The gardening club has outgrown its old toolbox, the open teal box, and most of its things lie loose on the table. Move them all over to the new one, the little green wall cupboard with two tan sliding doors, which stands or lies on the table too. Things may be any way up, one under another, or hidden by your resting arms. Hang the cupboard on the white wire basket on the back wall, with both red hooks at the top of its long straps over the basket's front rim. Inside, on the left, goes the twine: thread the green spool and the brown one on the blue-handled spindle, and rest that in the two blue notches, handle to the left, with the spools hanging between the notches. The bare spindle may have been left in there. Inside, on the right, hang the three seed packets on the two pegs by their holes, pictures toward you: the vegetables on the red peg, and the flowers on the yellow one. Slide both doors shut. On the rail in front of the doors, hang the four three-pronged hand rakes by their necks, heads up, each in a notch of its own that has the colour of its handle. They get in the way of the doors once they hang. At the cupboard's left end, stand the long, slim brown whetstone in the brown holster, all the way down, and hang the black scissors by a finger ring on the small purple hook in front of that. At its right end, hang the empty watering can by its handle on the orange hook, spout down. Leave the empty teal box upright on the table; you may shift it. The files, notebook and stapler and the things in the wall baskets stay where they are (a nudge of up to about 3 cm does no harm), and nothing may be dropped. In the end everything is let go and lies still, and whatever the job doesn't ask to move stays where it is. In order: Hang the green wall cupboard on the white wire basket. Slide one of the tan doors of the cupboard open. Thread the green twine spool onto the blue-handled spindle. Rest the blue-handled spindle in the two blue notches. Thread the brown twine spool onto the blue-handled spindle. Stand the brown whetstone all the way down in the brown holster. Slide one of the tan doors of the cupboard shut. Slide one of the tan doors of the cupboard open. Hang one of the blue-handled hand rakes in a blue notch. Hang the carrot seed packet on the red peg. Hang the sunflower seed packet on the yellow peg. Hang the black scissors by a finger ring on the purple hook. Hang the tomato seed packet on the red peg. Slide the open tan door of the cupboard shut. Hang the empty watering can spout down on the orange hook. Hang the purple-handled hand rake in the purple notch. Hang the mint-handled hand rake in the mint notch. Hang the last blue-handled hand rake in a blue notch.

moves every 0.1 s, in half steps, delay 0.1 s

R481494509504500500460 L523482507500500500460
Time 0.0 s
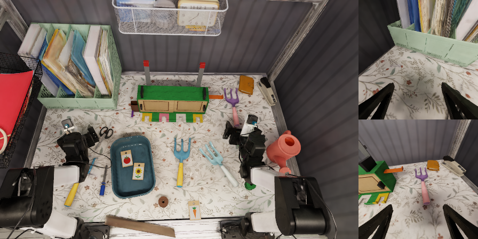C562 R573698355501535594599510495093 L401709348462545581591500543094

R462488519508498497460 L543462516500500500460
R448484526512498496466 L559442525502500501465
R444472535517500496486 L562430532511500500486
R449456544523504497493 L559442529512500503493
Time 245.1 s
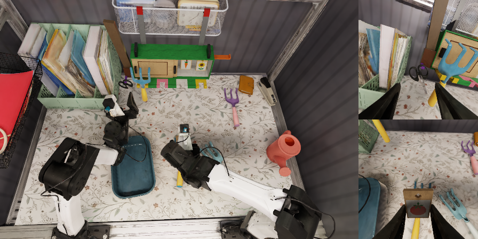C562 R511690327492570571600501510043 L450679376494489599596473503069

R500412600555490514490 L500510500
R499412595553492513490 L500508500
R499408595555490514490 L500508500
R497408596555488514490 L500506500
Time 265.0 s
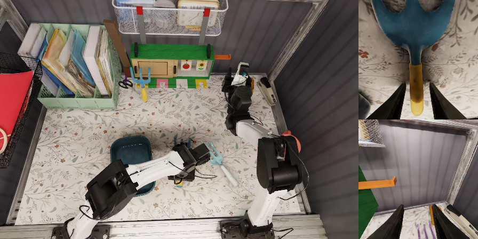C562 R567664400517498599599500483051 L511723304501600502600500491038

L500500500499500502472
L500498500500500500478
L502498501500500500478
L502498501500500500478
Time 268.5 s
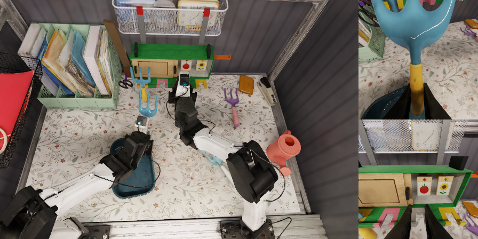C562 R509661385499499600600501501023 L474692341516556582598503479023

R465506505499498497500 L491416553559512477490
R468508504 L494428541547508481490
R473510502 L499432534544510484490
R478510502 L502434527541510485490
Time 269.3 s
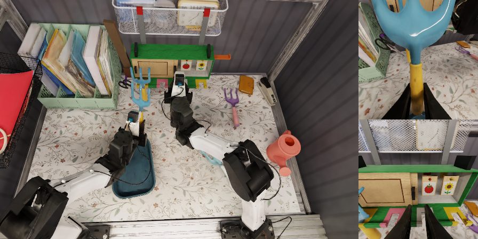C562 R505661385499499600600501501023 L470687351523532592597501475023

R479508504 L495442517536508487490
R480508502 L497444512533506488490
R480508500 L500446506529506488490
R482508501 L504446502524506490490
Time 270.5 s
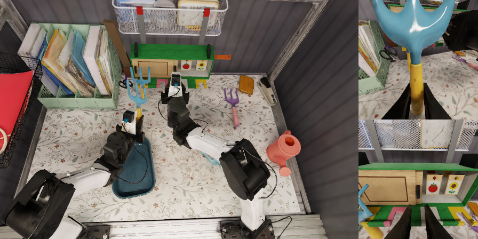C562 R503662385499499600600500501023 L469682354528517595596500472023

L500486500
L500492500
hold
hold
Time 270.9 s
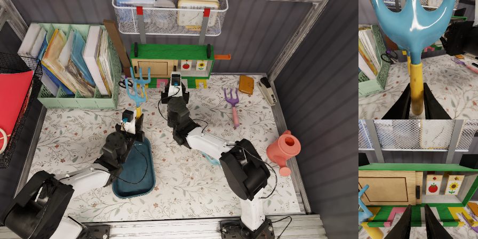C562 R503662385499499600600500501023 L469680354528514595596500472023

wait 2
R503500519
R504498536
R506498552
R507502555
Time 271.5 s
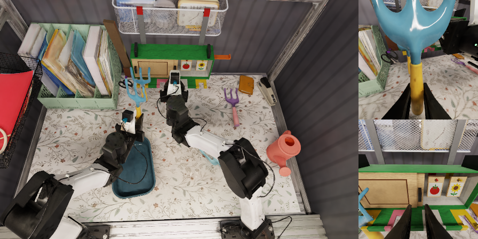C562 R502661387499498600600500501023 L469680354528514595596500472023

R509506547
R504508536
R509506521
R514504512500494500500
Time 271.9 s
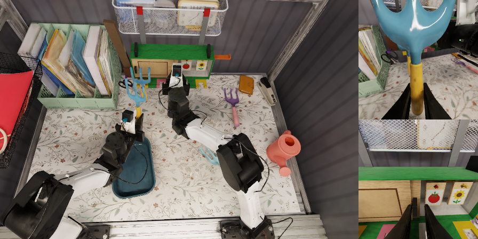C562 R504662395501499600600500499023 L469680354528514595596500472023

R528502510
R542502509
R560502506
R571494501
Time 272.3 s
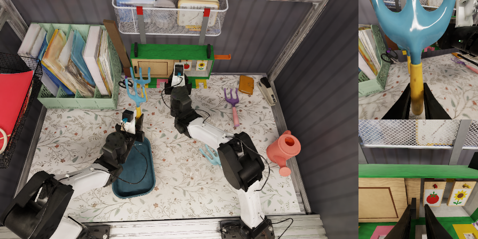C562 R507664396500500600600499500023 L469680354528514595596500472023

R573474496505496504500
R577462493507496505500
R578462495507498505500
R574462494508496506500
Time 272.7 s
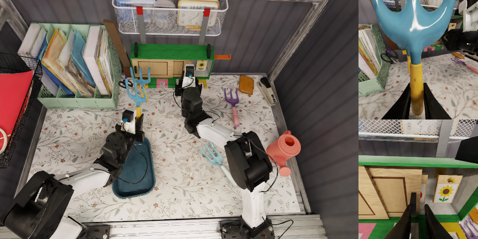C562 R517667397500503600600498500023 L469680354528514595596500472023

R570462492508496506500
R570462492508496506500
R553462492508496506500
R546462489508496506500
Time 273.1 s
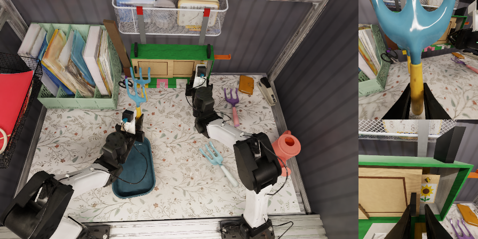C562 R527667398500503600600498500023 L469680354528514595596500472023

R541462485511496505500
R542462483511496505500
R535462484510498506500
R530460486508498506500
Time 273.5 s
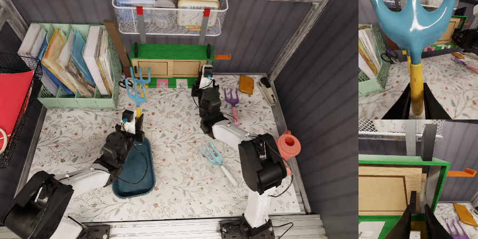C562 R533667397500503600600498500023 L469680354528514595596500472023

R525460487508496506500
R530460486509496504500
R531462487509498504500
R531462487509498504500
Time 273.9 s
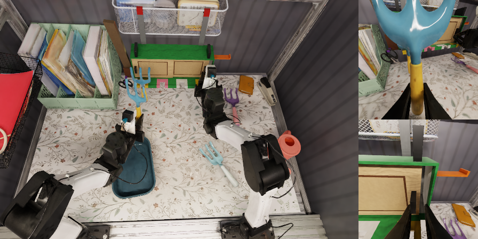C562 R535667397498503600600498502023 L469680354528514595596500472023

R529462488508500506500
R527462487508500506500
R526462489509502504500
R526462489509504504500
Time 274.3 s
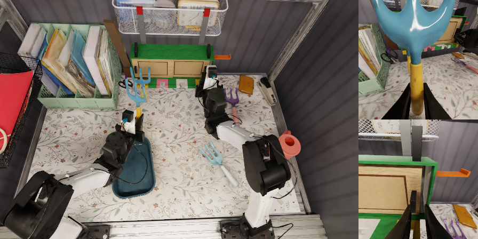C562 R535667397496503600600498504023 L469680354528514595596500472023

R528462490509504504500
R528462490508504506500
R525464491508504506500
R521470496509504504500
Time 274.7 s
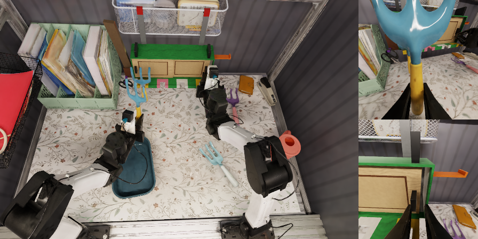C562 R537665396496502600600498504023 L469680354528514595596500472023

R510484498506502502500
R496498498
hold
hold
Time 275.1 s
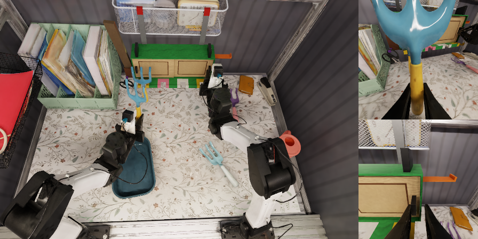C562 R539662396497499600600499503023 L469680354528514595596500472023

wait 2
R492502482 L528504505502498501490
R489504463 L556508512504494502490
R491504449 L575516518504492502490
R491500444 L576526521503488503490
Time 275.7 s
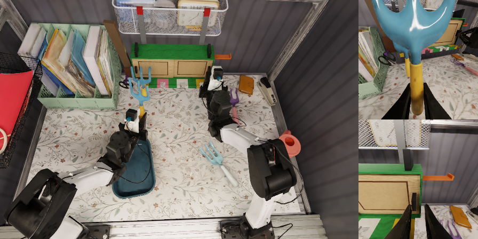C562 R539663392498499600600500502023 L474679355528513595596500472023

R517500453486502498500 L560526523505484504490
R542510461471502497500 L551520523506482502490
R548518472467502495500 L535516519506484502490
R561536473456504492500 L536516517506484502490
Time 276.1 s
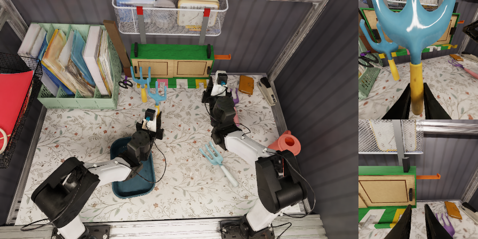C562 R541660385500500600600501500023 L486682358525512596597502474023

R560562471444502490500 L542520518506484502490
R540574476446498490500 L537520515505486504490
R545568471444498490500 L542526513504488506490
R548560468443496491500 L543526516504486506490
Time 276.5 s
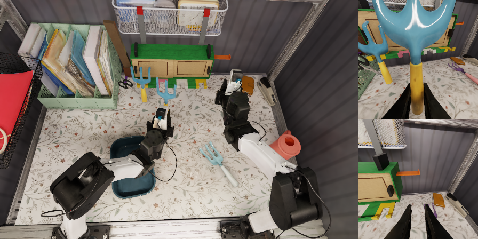C562 R555658381509514599600498491023 L495682361520509597598501479023

R538548472450494494500 L537524515502488505490
R544536468452496495500 L545530512501488507490
R547540465448496496500 L545532512501488509490
R535542467451494497500 L540536512501488509490
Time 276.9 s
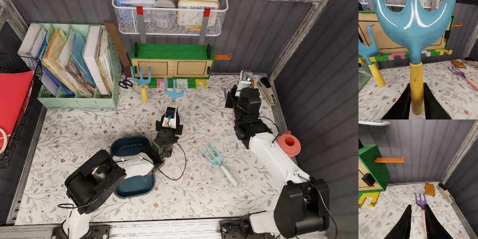C562 R566663377514535593599493488023 L503682363516505599599501484023

R544544462450496496500 L543544511498488510490
R548548457445496497500 L545548512497488512490
R538542462451494497500 L538544512497490512490
R544542458450494496500 L544548510496490514490
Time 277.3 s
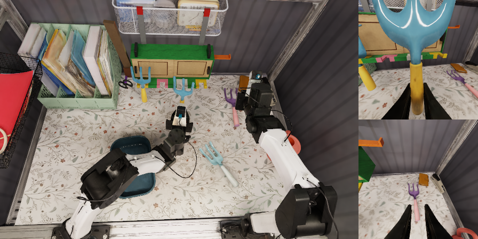C562 R576665373519551584598489485023 L512682366511501599599500489023

R545554454445494497500 L547552511496488516490
R537554459449494498500 L543552511496490516490
R543560459444496498500 L542556513495490517490
R547574455440496499500 L539558516493490517490
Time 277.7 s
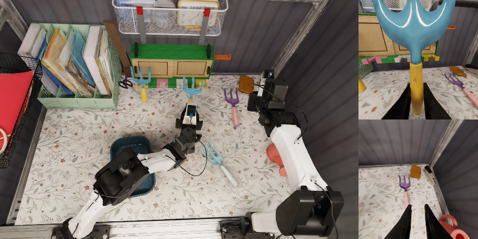C562 R587665368524563574597484482023 L520683368508499600600500492023

R539572458444494500500 L534554518493490517490
R543574453444496500500 L533556520493492517490
R545572449441496501500 L535558521493492517490
R538564455447496502500 L531558519493494517490
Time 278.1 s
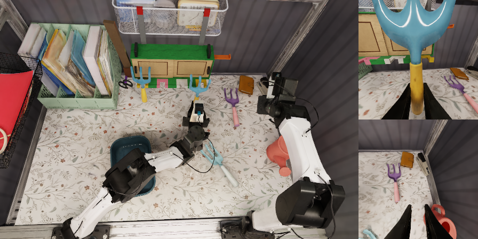C562 R597671364528575559596478482023 L526683372504497600600500496023

R543566453445496503500 L519560523492496518490
R548570446443498502500 L504558526490496518490
R542564452447498502500 L499554528491496516490
R546566446445498501500 L500552526491498516490
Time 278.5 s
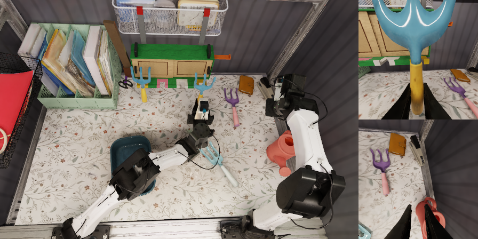C562 R607676360531584544595474483023 L530684375502497600600501498023

R545562445445498501500 L496554524491498516490
R543556449447498502500 L494556524491498516490
R527548457457498504500 L498558516491500516490
R518546458459498505500 L500556511489500515490
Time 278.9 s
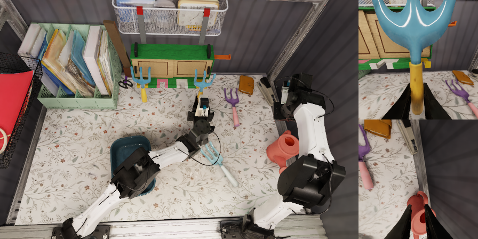C562 R616681356534590528594469485023 L529684378500497600600502500023

R512542460463498506500 L501554509490502513490
R515538465463498506500 L502552510492502514490
R512540466465496507500 L502552510493502512490
R510538465467498506500 L501552509493502512490
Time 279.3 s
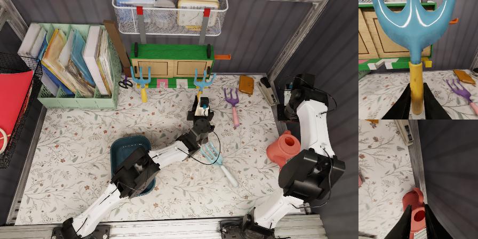C562 R620683354535591520593467486023 L529684379500497600600503500023

R504536465469496507500 L501552507493502512490
R502534468471496507500 L501552507493502512490
R503534471473496508500 L501552507493502512490
R505534472471498507500 L501552507493500512490
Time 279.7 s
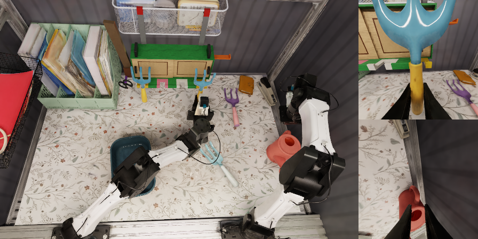C562 R624685352537592513593465488023 L529684380501497600600503499023

R498532473473498508500 L501548507493500512490
R493530475476496510500 L500532504494500508490
R488528476478496510500 L499508502
R488526476481496509500 L500492500
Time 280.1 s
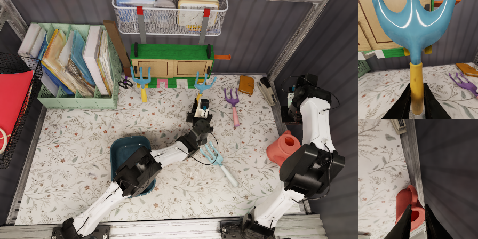C562 R625686351537592510592464488023 L529692380501501600600509499023

R488526478481496509500 L500488500
R488526478481496509500 L500488500
R487524479481496509500 L500488500
R489520485486496507500 L500490500
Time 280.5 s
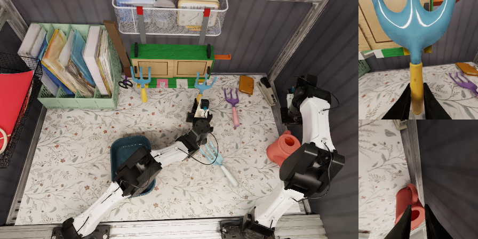C562 R625686350537593508593464489023 L529692380501501600600509499023

R490510487491498505500 L500490500
R492502492 L498490499
R494500498 L498492499
R496500500 L498492499
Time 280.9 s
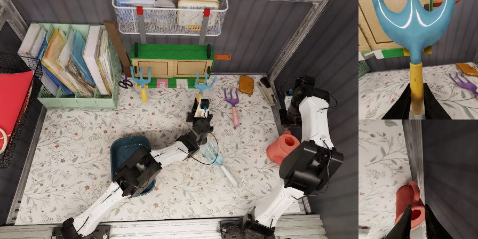C562 R624689348534594502594466493023 L530692381501501600600509499023

R497498503 L498492499
L498492499
L498492499
L498494499
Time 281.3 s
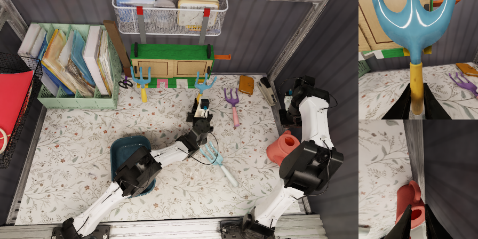C562 R624689348534594502594467493023 L530692381501501600600509499023

L498494499
L498494499
L500494500
L500494500
L500494500
L500494500
L500494500
L500494500
L500494500
L500494500
L503494508503500497490
L508494516505500493490
L509494521506498492490
L506510522505498493490
L503544519
L503572519496498505490
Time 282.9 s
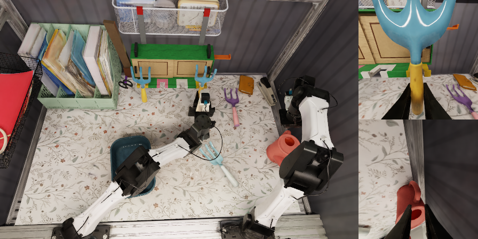C562 R624689348534594502594467493023 L530681383500495600600501500023

L505582519495498507490
L508576518496498505490
L508568518497498503490
L505562519497498501490
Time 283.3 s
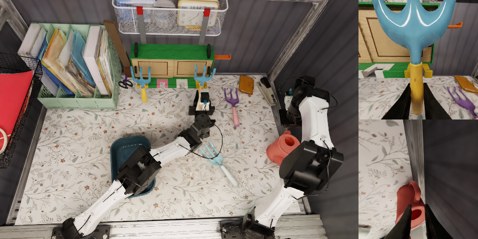C562 R624689348534594502594467493023 L531683385499492600600499501023

L504562526501498498490
L505564530503496497490
L503570525
L502570531496506505490
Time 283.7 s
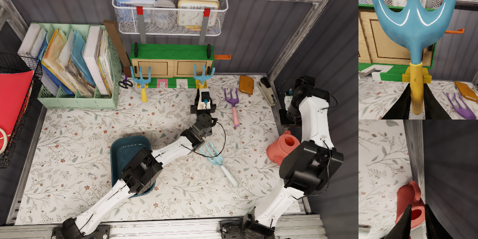C562 R624689348534594502594467493023 L532682387494488599600493505023

L502572536492514508490
L504572536492516510490
L504576538492516508490
L504582538492516508490
L504588538492516510490
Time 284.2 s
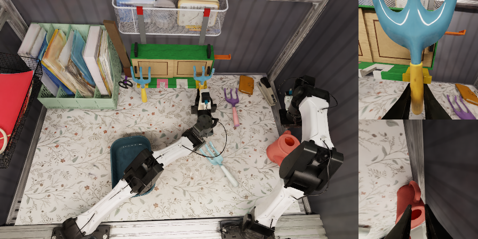C562 R624689348534594502594467493023 L532682387492486599599491507023

L504594538492516510490
L504594538491516511490
L504594538489516511490
L504592536488516512490
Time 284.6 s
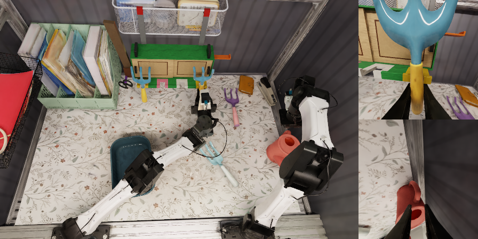C562 R624689348534594502594467493023 L532682387492485599599490507023

L504592538488516512490
L504594538488516512490
L504594536488516512490
L504594536488516512490
L504594538488516512490
R500500500500500500507 L504590526485518515490
R500500500500500500507 L506586516481520520490
R508524497495500502500 L505586509477520523490
R515544495490498504500 L504584502475516524490
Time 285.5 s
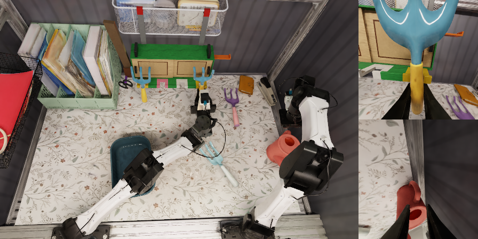C562 R624689348534594502594467493029 L532682387496485599600491503023

R516556494486498507500 L503578499477510523490
R516566494484498508500 L501548492482506518490
R510562496484496508500 L501514487488506512490
R505552498486496507500 L502496484489506511490
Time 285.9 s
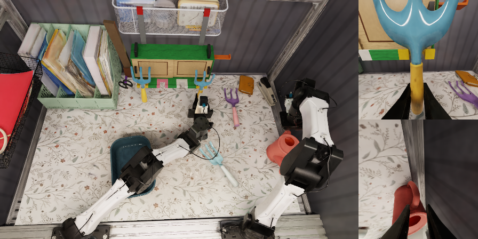C562 R627694347532595497594468493029 L531692387501494600600501499023

R502538501491496505500 L505498487492504508490
R504530502492496503500 L506504485492504508490
R504528502494496504500 L502512484492504508490
R504530500491496505500 L501518481492504510490
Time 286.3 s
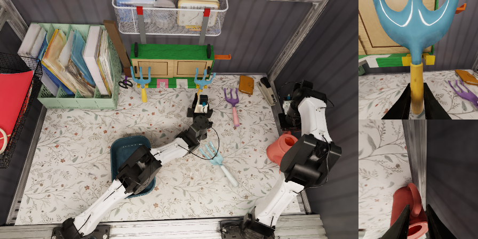C562 R627698347531595494595469495029 L530689385502496600600503498023

R505534498491496505500 L502516479492504510490
R503534497491498505500 L506512476492504510490
R502530496491498505500 L507510477492504508490
R501526498492498503500 L510508480495504507490
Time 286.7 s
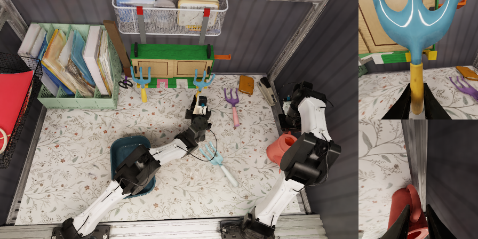C562 R628700347530595493595469495029 L529690383503499600600506497023

R499522497494496504500 L510512487495504507490
R499518497494496504500 L508516490495502507490
R498518495494496504500 L506518492496502505490
R498518495494498504500 L508516492496502505490
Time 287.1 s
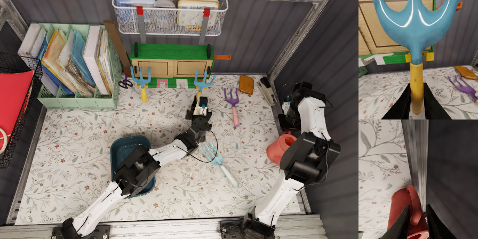C562 R629701347530595492595470496029 L529689382503499600600506497023

R497516497494498504500 L508516492496502505490
R497514497 L507514494496502505490
R497508497 L504514495496502505490
L503510497
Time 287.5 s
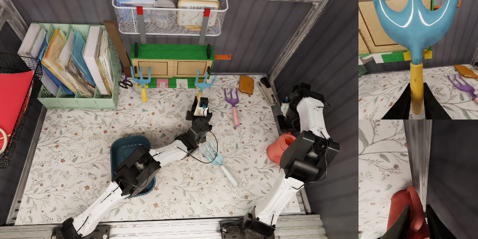C562 R628703347529595490596471497029 L530690382504500600600507496023

L500506500
hold
hold
hold
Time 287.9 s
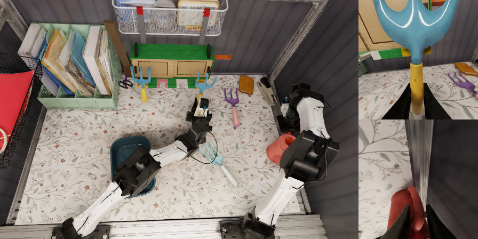C562 R628704347528595490596471498029 L530692381504502600600509496023

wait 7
L501496509502498496490
L501492518504498495490
L502494522505496493490
L503500523505496493490
L504522521503498497490
L500548522500496500490
